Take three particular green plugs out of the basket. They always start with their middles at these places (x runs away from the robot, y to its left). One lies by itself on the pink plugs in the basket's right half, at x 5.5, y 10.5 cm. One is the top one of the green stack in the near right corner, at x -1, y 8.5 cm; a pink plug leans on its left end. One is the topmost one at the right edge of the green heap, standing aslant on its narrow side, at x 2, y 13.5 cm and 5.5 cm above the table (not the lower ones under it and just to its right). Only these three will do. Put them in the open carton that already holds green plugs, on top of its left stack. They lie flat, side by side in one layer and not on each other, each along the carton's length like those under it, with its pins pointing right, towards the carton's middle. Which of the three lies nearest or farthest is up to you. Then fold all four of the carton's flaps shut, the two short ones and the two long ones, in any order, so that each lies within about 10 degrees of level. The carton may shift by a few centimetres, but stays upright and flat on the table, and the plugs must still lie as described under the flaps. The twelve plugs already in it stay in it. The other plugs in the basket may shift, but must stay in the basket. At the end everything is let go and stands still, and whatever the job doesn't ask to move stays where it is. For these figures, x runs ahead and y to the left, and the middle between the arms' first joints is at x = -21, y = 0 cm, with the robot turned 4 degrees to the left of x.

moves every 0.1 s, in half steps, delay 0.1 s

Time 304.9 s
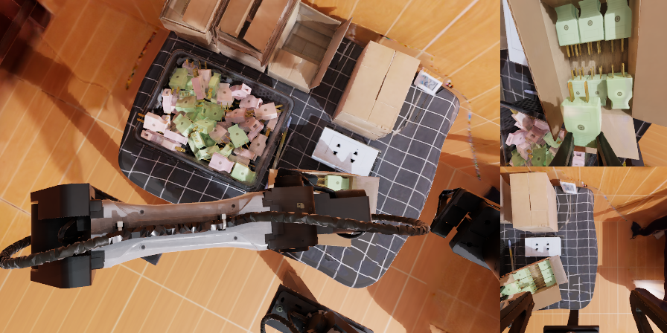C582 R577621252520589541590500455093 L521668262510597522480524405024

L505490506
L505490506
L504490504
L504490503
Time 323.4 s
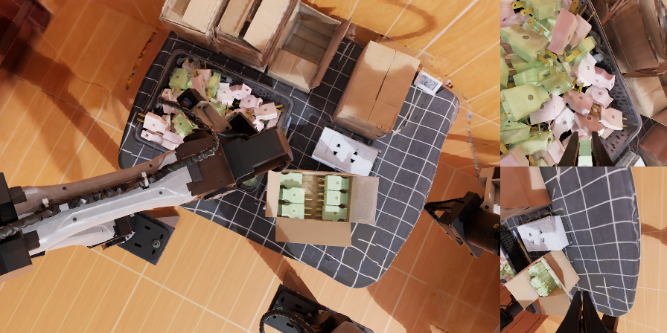C582 R582666253464588531566548442003 L495669296506581559576459550014

L556466429455612549490
L562486419450626556490
L565496411452636556490
L567494406454642552490
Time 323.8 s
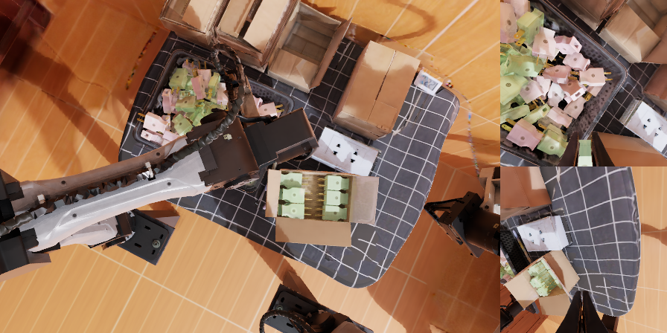C582 R582666253464588531566548442003 L506662289512592536598482512014

L564494405463646546490
L562492409471648541490
L557496413480652535490
L556496416484652530490
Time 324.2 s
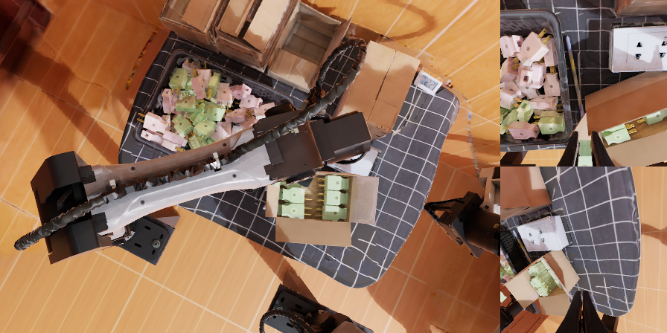C582 R582666253464588531566548442003 L520663276508599511584500446014

L551496427488644524490
L547496434488634521490
L536498446491614518490
L527502455492596515490
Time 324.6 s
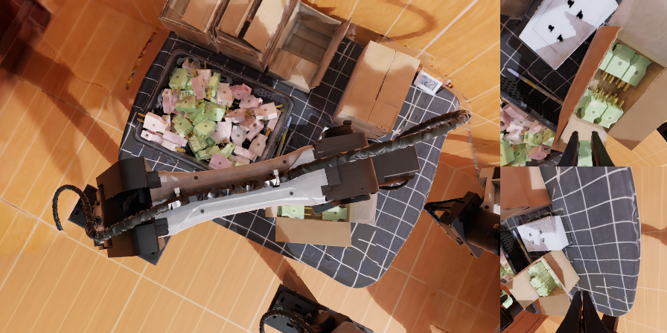C582 R582666253464588531566548442003 L531665265501600502530502405014

L510512470495566512490
L502518481497540508490
L496512488497522504490
L497508490499512503490
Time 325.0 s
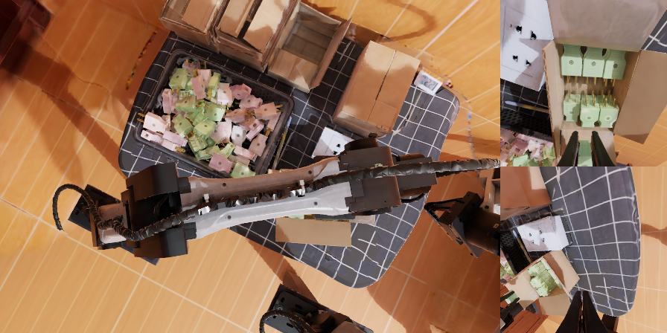C582 R582666253464588531566548442003 L534667262497600500499500400014

L500502491498508501490
L503498492
L503498492
L503498492
